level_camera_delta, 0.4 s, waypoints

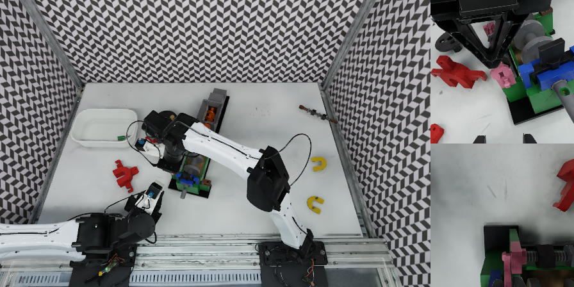R -142 746 369, -26 97 6, 26 1 97, 4. L -173 747 277, 32 41 85, 84 28 -45, 25. Camera 880, 1 85 52, 100 -1 0

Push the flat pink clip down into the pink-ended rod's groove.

R500513503501500500496 L500500500500500500499
